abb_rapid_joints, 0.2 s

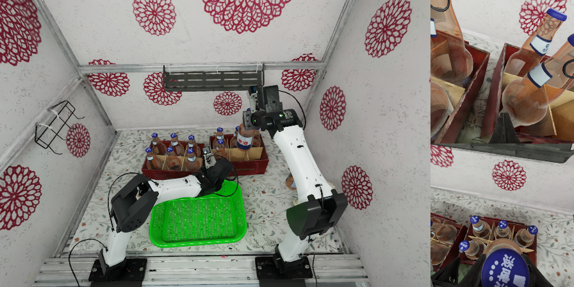R joints 12 97 111 -53 -2 0, 448 -198 368, 77 19 -61, 24 -97 0, 39. L joints -54 122 83 -1 -49 -48, 411 -52 142, 92 2 -40, 14 -95 26, 0. Camera -128 -63 865, 67 0 -74, -1 -100 -1
T_ROB_R: MoveAbsJ [12.1,97.4,111.4,-53.0,-1.7,-0.3], vmax, fine, tool0;
T_ROB_R: g_MoveTo 38.9;
T_ROB_L: MoveAbsJ [-54.5,122.0,83.4,-1.2,-48.7,-48.3], vmax, fine, tool0;
T_ROB_L: g_MoveTo 0.0;

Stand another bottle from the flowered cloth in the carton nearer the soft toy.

T_ROB_R: MoveAbsJ [14.0,102.1,114.2,-55.1,-1.1,0.2], vmax, fine, tool0;
T_ROB_R: g_MoveTo 0.0;
T_ROB_L: MoveAbsJ [-54.5,123.1,83.5,-3.9,-47.2,-48.4], vmax, fine, tool0;
